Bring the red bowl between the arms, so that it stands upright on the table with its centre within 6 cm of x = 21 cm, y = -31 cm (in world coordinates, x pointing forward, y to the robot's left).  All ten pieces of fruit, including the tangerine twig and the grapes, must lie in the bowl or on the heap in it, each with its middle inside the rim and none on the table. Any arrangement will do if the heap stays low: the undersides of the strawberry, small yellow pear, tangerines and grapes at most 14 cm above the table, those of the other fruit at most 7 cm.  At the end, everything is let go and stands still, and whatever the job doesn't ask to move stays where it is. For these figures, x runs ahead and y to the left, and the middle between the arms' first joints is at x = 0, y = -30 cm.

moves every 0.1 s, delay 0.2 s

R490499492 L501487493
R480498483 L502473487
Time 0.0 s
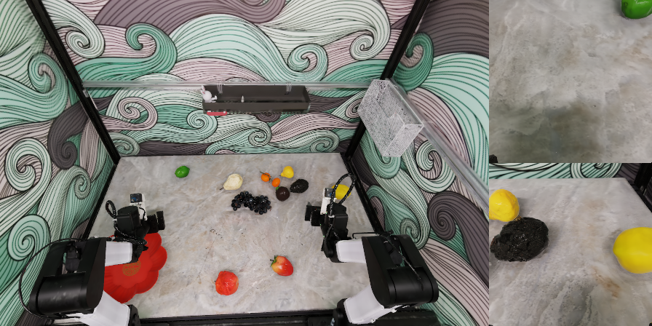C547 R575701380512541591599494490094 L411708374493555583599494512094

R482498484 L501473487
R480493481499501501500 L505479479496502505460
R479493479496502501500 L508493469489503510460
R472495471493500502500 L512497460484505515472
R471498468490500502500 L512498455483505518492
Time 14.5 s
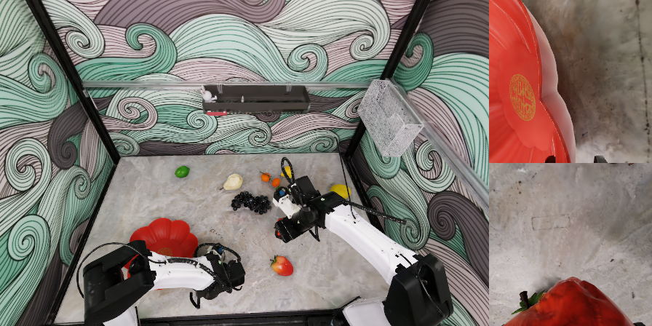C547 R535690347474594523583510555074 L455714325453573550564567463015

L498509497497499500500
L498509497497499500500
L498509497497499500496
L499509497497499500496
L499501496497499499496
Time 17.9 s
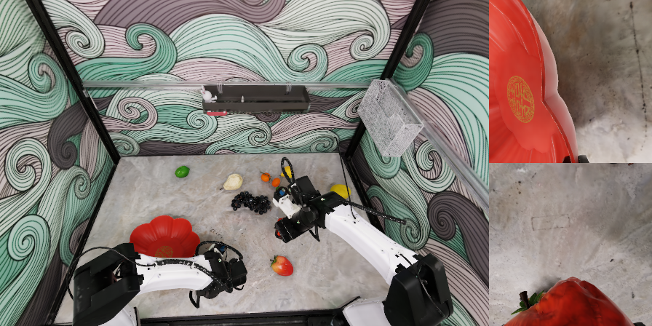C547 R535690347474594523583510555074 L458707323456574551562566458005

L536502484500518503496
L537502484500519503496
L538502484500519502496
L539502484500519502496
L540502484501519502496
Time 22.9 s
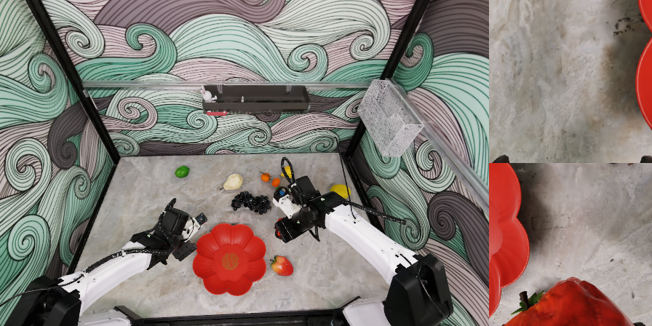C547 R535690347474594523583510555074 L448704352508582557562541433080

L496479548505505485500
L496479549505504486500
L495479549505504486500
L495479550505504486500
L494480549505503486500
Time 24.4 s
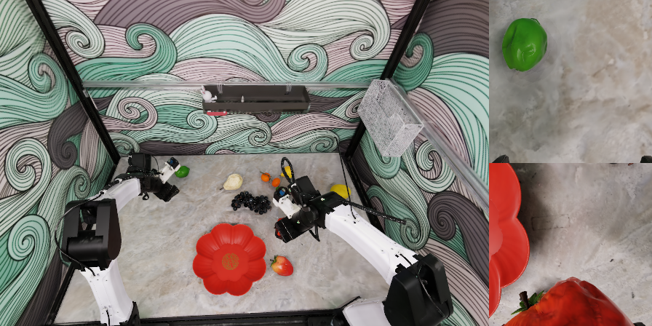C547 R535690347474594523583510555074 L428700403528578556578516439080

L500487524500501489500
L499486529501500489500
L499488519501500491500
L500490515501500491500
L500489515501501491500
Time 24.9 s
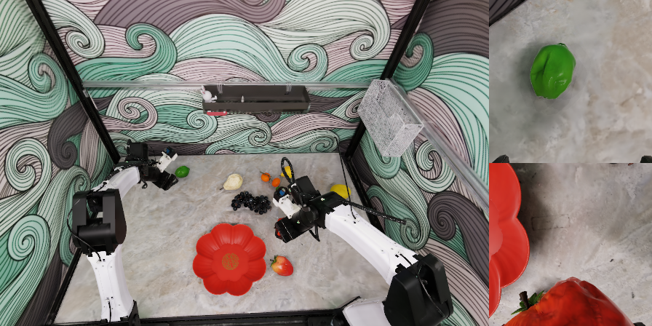C547 R535690347474594523583510555074 L425699414532576556580510440080

L500487518502501491500
L499488516502501492500
L500488513501501492500
L500488512502501492500
L500489513502501492500
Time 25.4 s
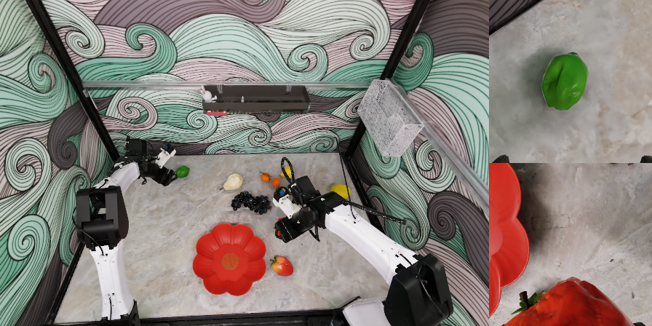C547 R535690347474594523583510555074 L424699419534576555581506441080

L500489512502501492500
L500489510502501493500
L501489507502501493500
L502488505502501494500
L502488506503501494500
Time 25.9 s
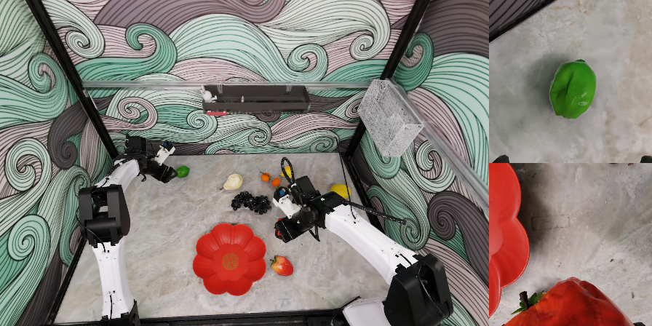C547 R535690347474594523583510555074 L423700421535576555581504442080

L502488506503501494500
L502489506503501494500
L501490505503501495500
L501493504502501497500
L501496502
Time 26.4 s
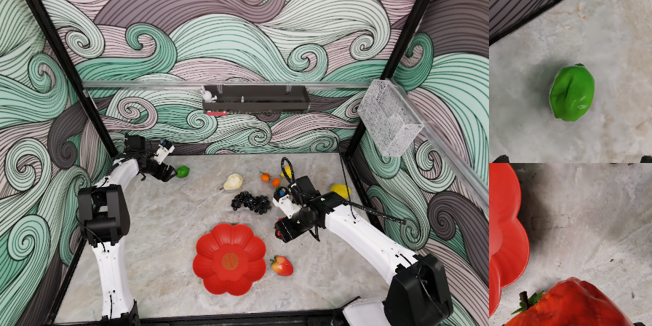C547 R535690347474594523583510555074 L423698422538574555581502442080

L502498502
hold
hold
hold
R489504494 L505511507499500502500
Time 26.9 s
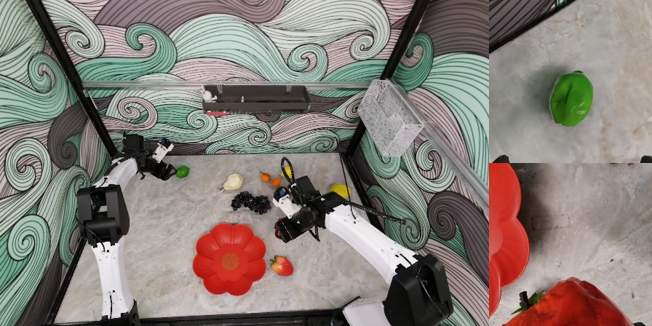C547 R535690347474594523583510555074 L424697423540573556581501441080

R478508487499499499490 L510522512497500503500
R469513481497496496490 L513533517496499504500
R466518477495494493490 L517539517494498506500
R468521477493494490490 L519539518494498506500
R469518479493495489490 L517536519495498506500
R469513480494495489490 L514534516495497505500
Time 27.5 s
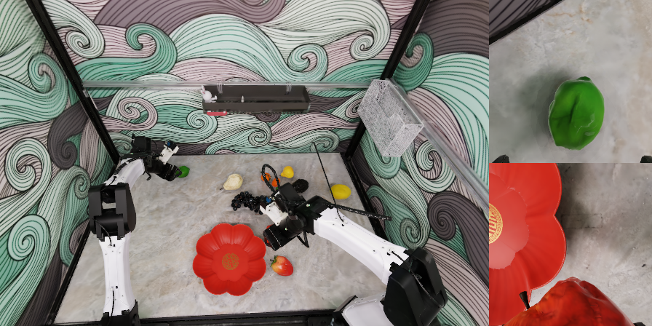C547 R525693341476595518579509561074 L427707429539575553581500441080

R470512479494495489490 L512535513495497504500
R473515478494494488490 L510532509496498504500
R475519477493494487490 L509528506496498503500
R479525479493494487490 L506517502497499503500
R482529480493493487490 L503508500498499503500
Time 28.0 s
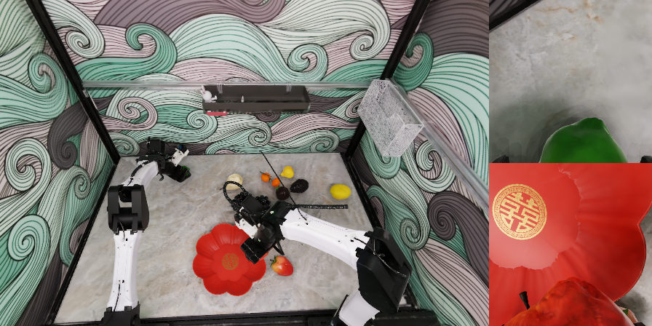C547 R510700333486599508572504570074 L433720437537578551581500442080

R491534486494495489490 L500500498498499503460
R497536491496497492490 L499498497499499503460
R502531495498499495490 L499498497499499503460
R503528497 L499499497499499503460
R504520496 L499499497499499503460
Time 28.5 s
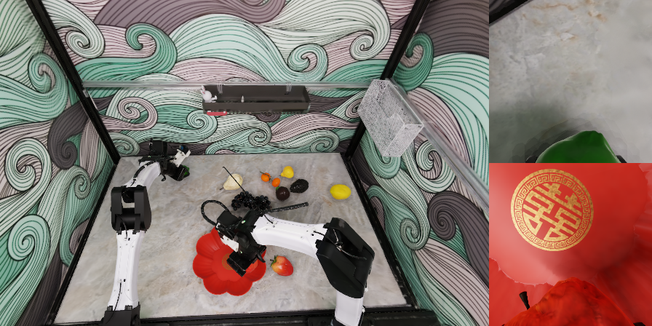C547 R502712328498600500566501575074 L433721438536578551582500442045

R504514495 L500499497499499502460
R505506495500500497519 L500486496499499502490
R506502494500500497519 L500472496499499502490
R507502494499500497517 L503459490
R507503494499499497500 L507445487
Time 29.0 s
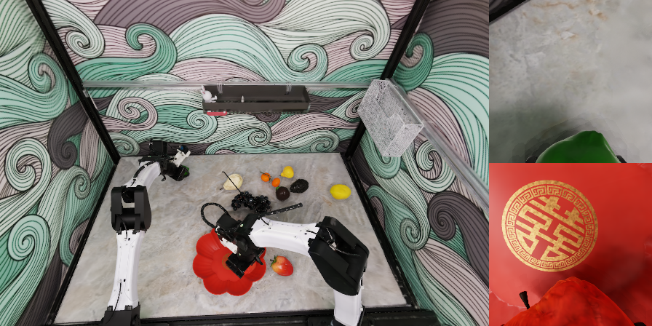C547 R501716328497600501566501575083 L433721437536578551582500442045

R507503494499499497500 L508442486
R507487494 L514440479
R507472494 L517445472
R512461502500498498500 L513463475
R516454510501496500500 L508474486
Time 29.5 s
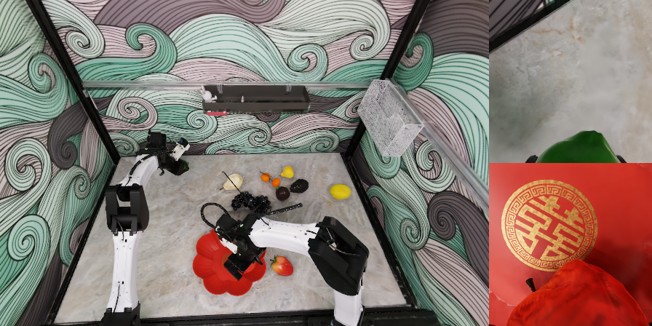C547 R502715328498600501567501575092 L436707433536578551582500442045

R520462509501495500500 L502485494
R525472515501494499500 L498493495
R528480517500492499500 L498493495
R529484523501491499500 L499491496
R528485528501491501500 L499490497
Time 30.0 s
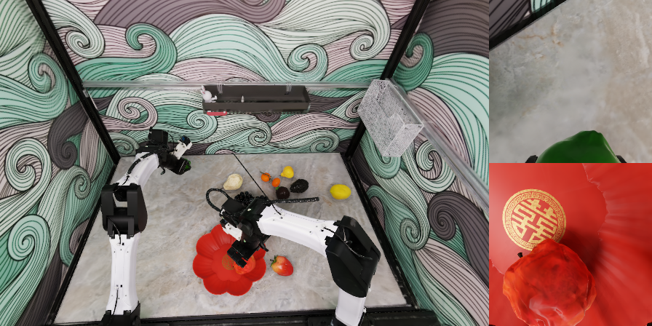C547 R505703334495600503565501576092 L439702429536579550582500442045

R526486528502489502500 L500488498
R524487528502489502500 L501490499
R524489527502488502500 L501496499
R522491527501488502500 L502502499
R522494527500488502500 L501505499
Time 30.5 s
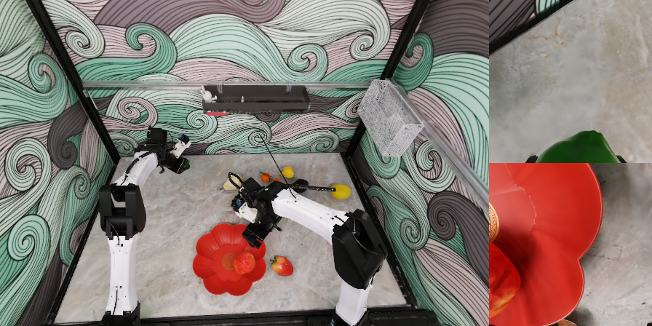C547 R515700349494600506561499579092 L438698428534579552582502443045

R521497526499488502500 L501505499
R521501525498488502500 L500504500
R520501524498488502500 L500503500
R519500525498488503500 L500503500
R519500525498488503500 L500503501
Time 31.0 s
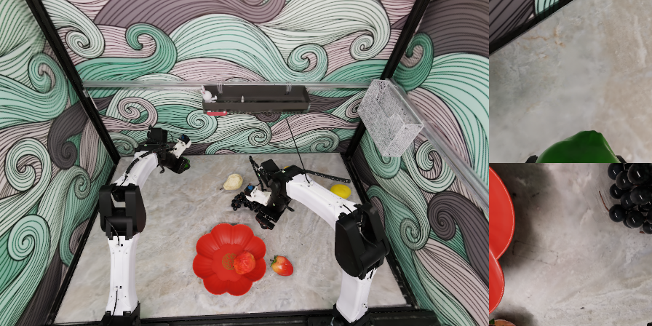C547 R525697364490599510554497584092 L438698428534579551582501443045

R519500524497488503500 L500503501
R519500523497488503500 L500503501
R518501523497488503500 L500502501
R518501522497489503500 L500502501
R518501522497489503500 L500502501
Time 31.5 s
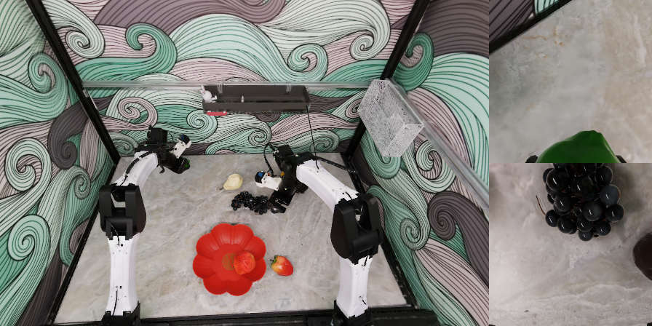C547 R534695380486598512547496588092 L438698428534579551582501443045

R518501521497489504500 L500502501
R511503510496491503500 L500502501
R509503507495491503500 L500502501
R507503505495491503500 L500502501
R506503508495492504500 L500502501
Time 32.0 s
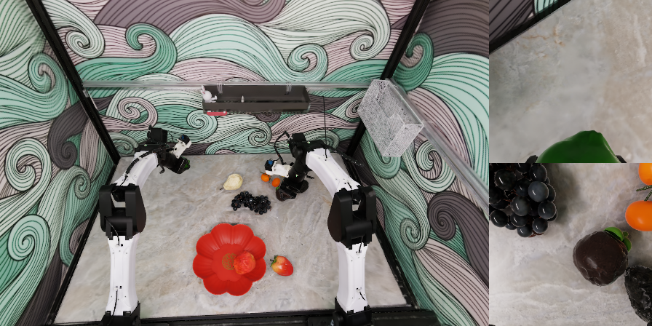C547 R543694393483598514541494591092 L438698428534579551582501443045

R503505501495493503500 L500502501
R504506498494495503500
R502505497494495503500
R501504499495495503500
R501505498495495503500
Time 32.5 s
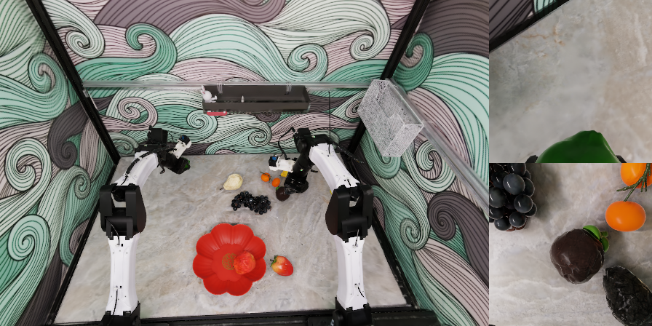C547 R547693399481597513536494593092 L439699428534579551582501443045

R502506496494496503500
R502506497495496503500
R501506497495496503500
R500506496495496503500
R498506494495497503500
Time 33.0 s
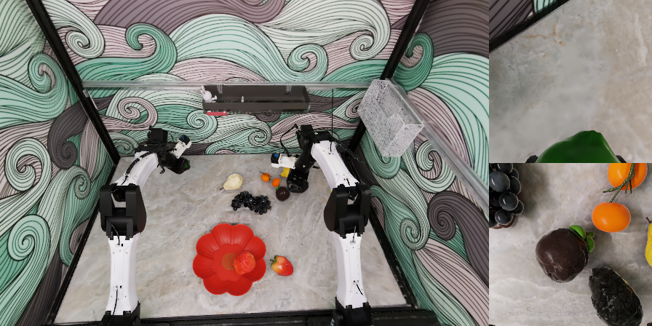C547 R549693403480597513533494594092 L439699428534579551582501443045

R496506492494498503500
R495506491494498502500
R495506491495498502500
R495507491495498502500
R496507491495498502500
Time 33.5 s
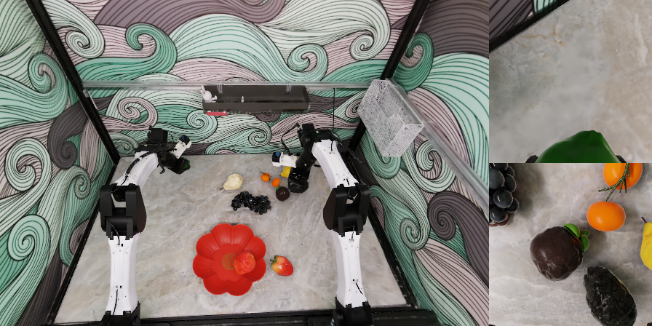C547 R549693404479597513532494595092 L439699428534579551582501443045

R497507491495498502500
R497507493495499502500
R498506495496499501500
R499505497
hold
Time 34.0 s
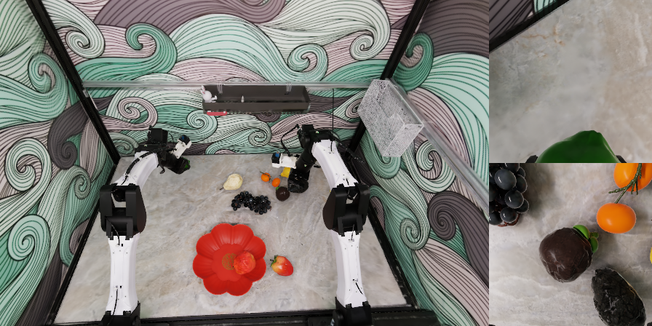C547 R549694402478597509531498595092 L439699428534579551582501443045

R500496502
R500495502
R500496502
R500496502
R500497502
R500497502
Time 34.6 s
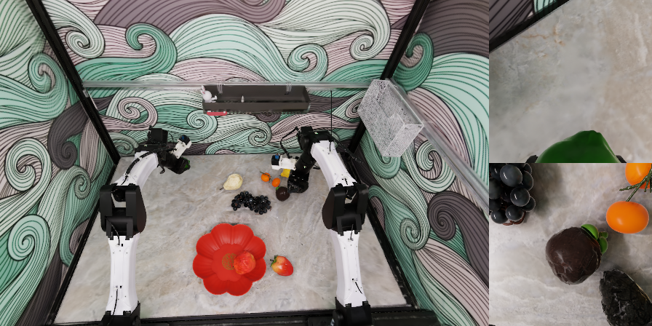C547 R549695401477597507530501595092 L439699428534579551582501443045

R500497501
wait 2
R497510501503503497500 L500500487
R493521502505505493500 L499501474499500501490
R493530503507507490500 L498500460
R491527512512508488500 L497485459501500502490
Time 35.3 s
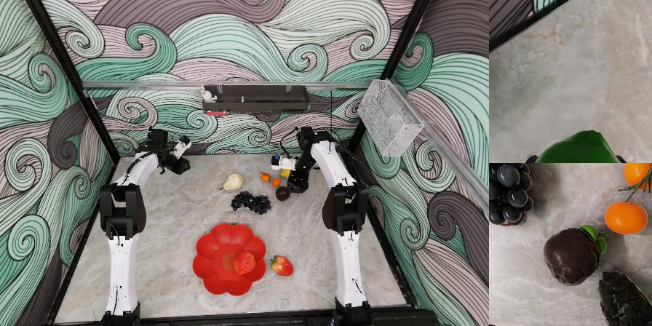C547 R549698401478597506531501595092 L439702427534580550582500443045

R493523519515507489500 L497474462505500502490
R497522523515508490500 L497474463505500503490
R501521523513506493500 L497482460503500503490
R502521521510505495500 L497489459501500504490
R501521517507504497500 L500493457500500505490
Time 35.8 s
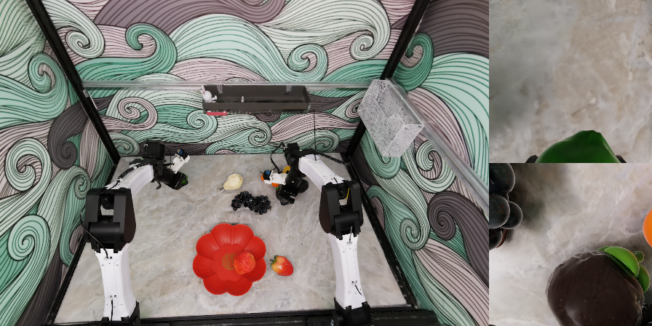C547 R545714400490599510535494593092 L438703409534582545582497443045

R500525512504503497500 L502493456500500505490
R500525505501502497500 L506492456501500505490
R501522501499502497500 L507492457501499505490
R501511499500502497460 L509493458500499504490
R501503499501502497460 L511495459499498504490
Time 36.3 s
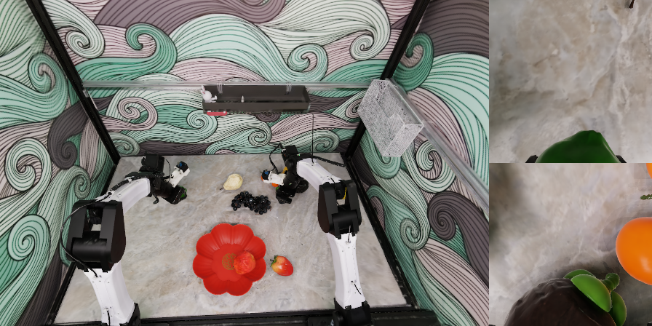C547 R545719405491598518537486592092 L440702391532585542581498442045

R501503499501502497460 L513497459499497504490
R501503498500501498460 L515499458498497504490
R501503498500501498460 L516499459498497504490
R501503498500501498460 L517499461498496504490
R502492494500501498460 L517500461498495504490
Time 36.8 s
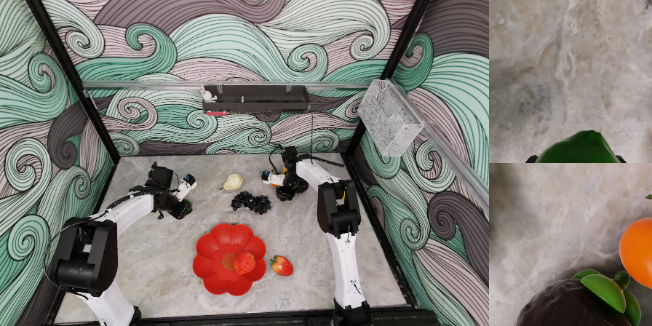C547 R545719405491598518538486592058 L448702375530587540580499440045

R503480490 L517501461497495504490
R504467485 L515502463497495504490
R504454481 L512502465497494504490
R504453483502501498490 L506503470497494504490
R505452480 L505504469497494504490
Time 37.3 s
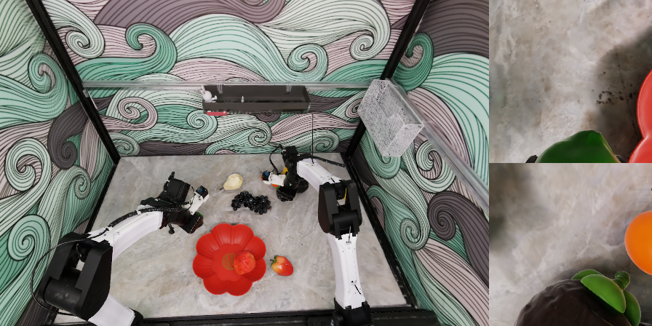C547 R545716403492598517538487592058 L460702362529588537579500439045

R505456476 L506504469497494504490
R505464476 L505504470497495504490
R504475482 L507503467497495505490
R503487488 L508504464497495505490
R502495492 L511505459496495506490
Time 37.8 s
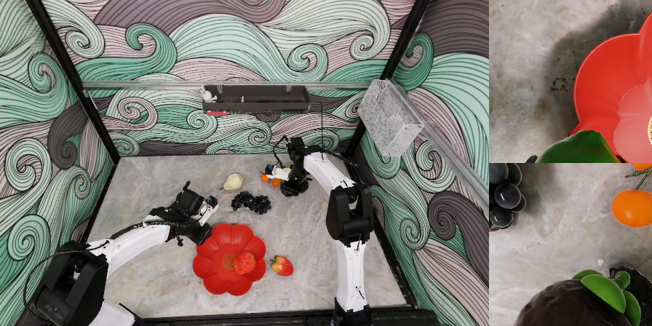C547 R547700397492598519538485592058 L468703352528590535579499439045

R502496494 L510506458496494506490
R501495496 L509506460496493506490
R501494496 L507507460496493506490
R501494497 L507509462497493506490
R501494498 L507511463497493506490
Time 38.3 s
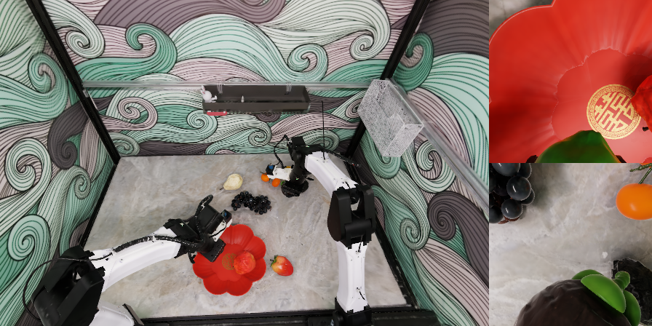C547 R547699395493598518538486592058 L479704338526592530578498438045

R501495500 L505518465497493506490
R500498501 L503526468497493507490
L496536478498493508490
L493541489499493507490
L490536498501493505490
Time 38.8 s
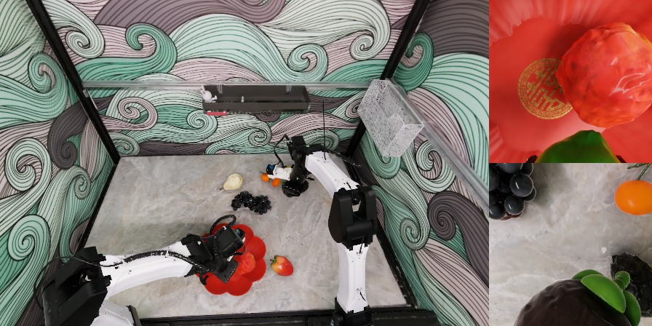C547 R547698395494598519538485591058 L488708323524594525578496438045

L491529502503495503490
L493516502504496502490
L493508503504497502490
L493502503504497502519
L490500502503497502519
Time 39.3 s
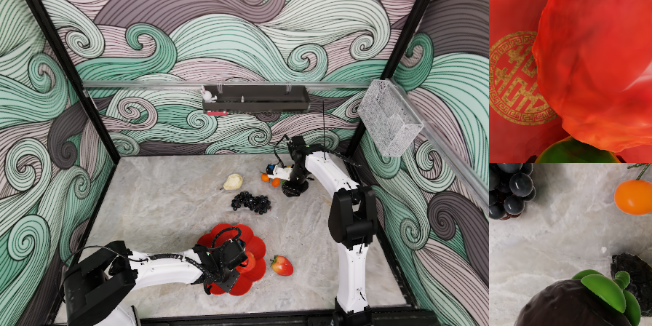C547 R547698395494598519538485591058 L488719321520595523581497441045

L489500501503498503517
L488501501503498504500
L488486501502498504500
L487471501502498504500
L489469501503498503500
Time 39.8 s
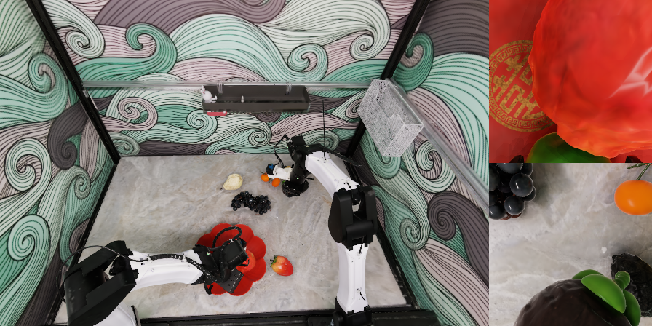C547 R547698395494598519538485591058 L489719321521595524581497441062

L489465512504500501525
L484469520504501502525
L483475519503502504513
L485478525504504502500
L487482528504506502500
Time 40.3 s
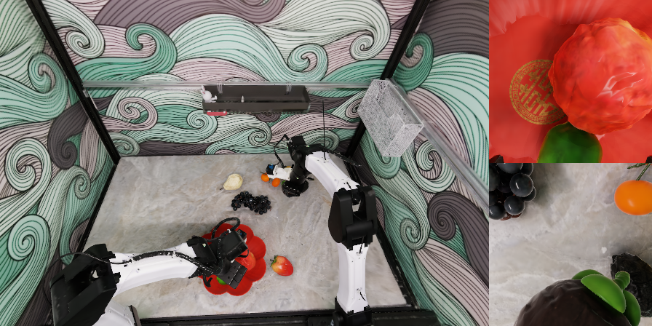C547 R547698395494598519538485591058 L489708325523593527581497441087

L487486536504507501500
L489489539504508500500
L491495539504509501500
L493498539504510501500
L495497540504510499500
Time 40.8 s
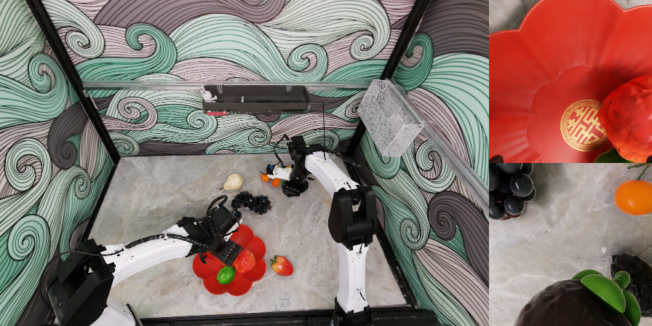C547 R547698395494598519538485591058 L486702340526592530579498439087

L496495541505510498500
L497495541505510498500
L498495541505510498500
L498495541505510498500
L497495540504509498500
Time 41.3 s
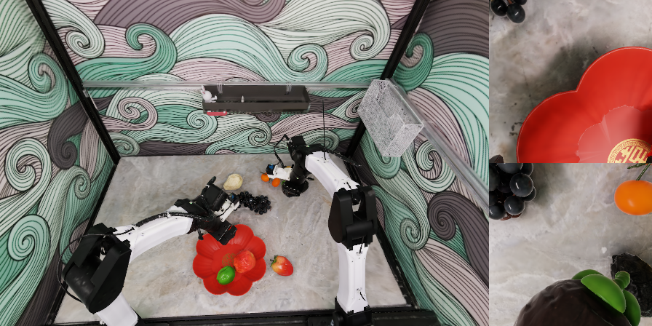C547 R547698395494598519538485591058 L484701357531590531574498432087

L496495540504509498500
L497496539504509498500
L496497538504509498500
L496498537503509498500
L496498537503509498500
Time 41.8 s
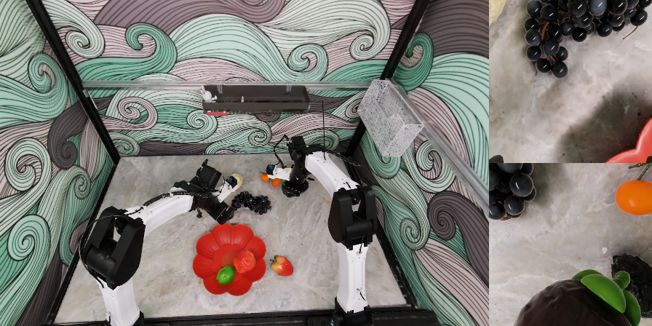C547 R547698395494598518538485591058 L483700376537586533568499427087

L495498537502509498500
L494499535501509498500
L494499533501509498500
L495501518499507499500
L496502514499506500500
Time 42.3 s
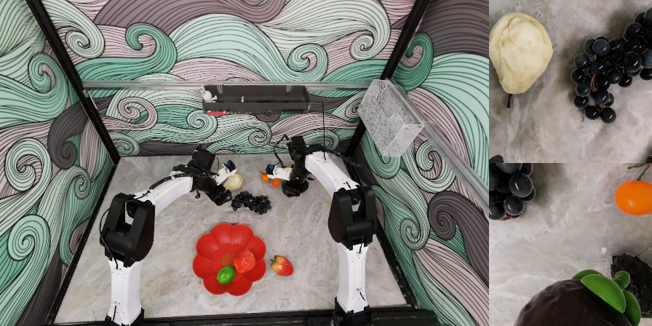C547 R547698395494598519538485591058 L482698395544582536562501421087

L497503513498506500500
L496502517499506500500
L494504510498504500500
L493505506497503500500
L495504504497503500500
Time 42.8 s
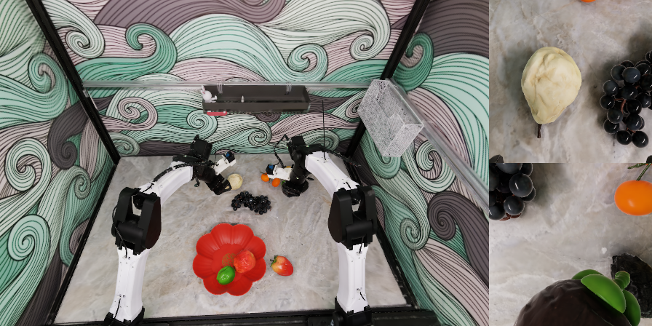C547 R547698395494598519538485591058 L481697405549580535557502418087

L496503507498503500500
L495504505498503500500
L494504504498502501500
L494504503498502501500
L495504504498502501500
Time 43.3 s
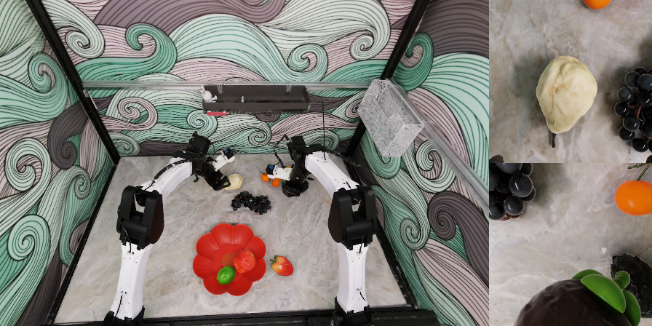C547 R547698395494598519538485591058 L481697410550579535554502416087

L495504503497502500500
L495505500497502500500
L495506497497501501500
L495506495497501501500
L496505495497501501500
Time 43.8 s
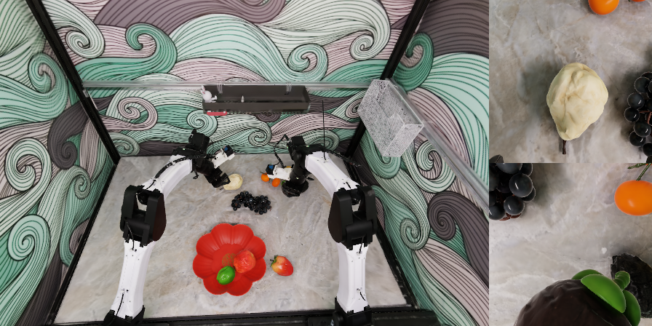C547 R547698395494598519538485591058 L481696413552578535553502415087

L496505495497501501500
L496505495497500501500
L496504497
L497503498
L498503499
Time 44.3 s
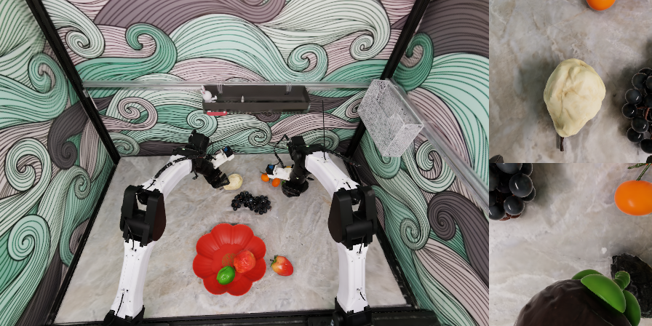C547 R547698395494598519538485591058 L480697412551579533553502415087

L499502499
hold
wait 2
R491501491500499500490 L507510503500499500495
R481502482500497500490 L514519506500498499495
R473503473499489499490 L521528510500496499500
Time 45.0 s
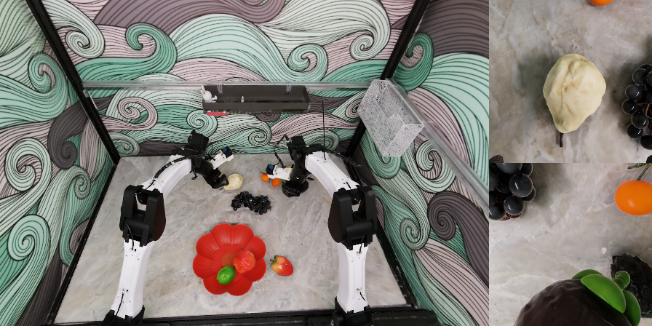C547 R547698395494598519538485591058 L479697411551580532553501415086

R471497469499483498490 L525531513501495499500
R472489472502478498490 L529529515502495499500
R473487473502476497490 L530525518503495499500
R474490470501474497490 L526519520504495500500
R474493469500474496490 L522517520505495500500
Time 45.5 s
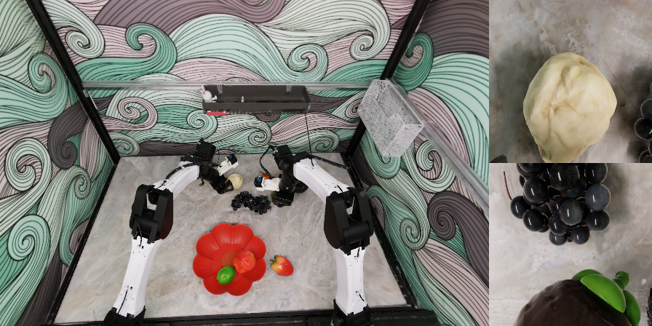C547 R536702385493599513521488597058 L485711414551581530554497416083

R475495467499473496490 L517514516504496500500
R476494467499473496490 L515513513503497500500
R477494467499473496490 L511505510503497500500
R477494466499473496490 L508499508503497501500
R478494465499473496490 L506491506504497500460
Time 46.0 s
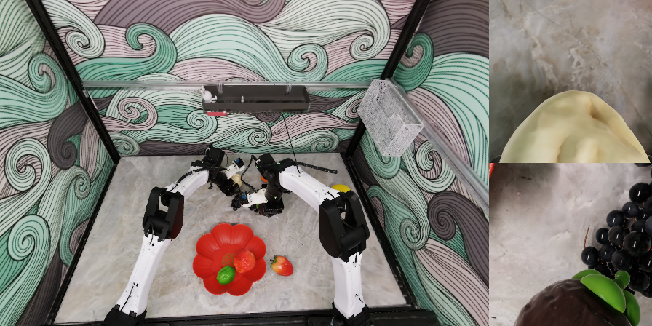C547 R523703375493599510487489599058 L491721418551580531556497417083

R479494464498473495490 L505487506504497500460
R480495465498474495490 L504489505503497500460
R481496465498474495490 L504489504503498500460
R482500466498474494490 L504489504503498500460
R483503467498473494490 L504489504503498500460
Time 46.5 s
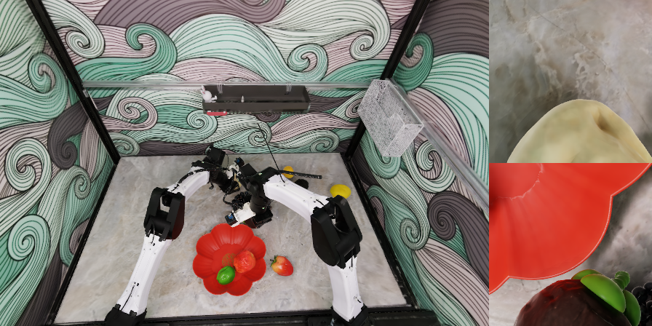C547 R510704363493600506454492588058 L492721419550580532556498418062

R485511469497473493490 L504476504503498500490
R488519472497473492490 L504462503503498500490
R496527480497481492490 L504450497503498500490
R503533487497487493490 L504445489503498500490
R508532493498493494490 L503445484
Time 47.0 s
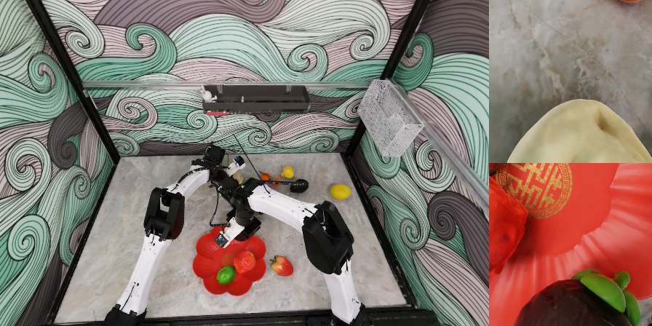C547 R499706352494600503427494568058 L492718420550580533557498418062

R509528497499496495490 L503442477503499500490
R508524498500498496490 L503444473503499500490
R507519498500498496490 L501456475
R508514497500498496490 L502468485
R508509497500499496490 L501480494502498500490
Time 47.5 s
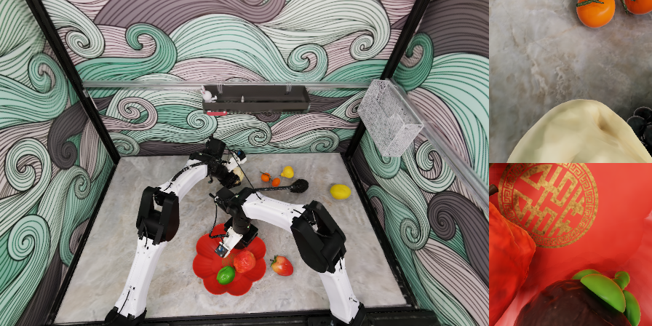C547 R498715350497600501422497562058 L493703413550580533557499418062

R510505496499499496519 L499488496
R511502496499499496519 L499489497
R511502495499499496517 L499489497
R511502495499499496500 L500487498
R512487495499499496500 L500487498
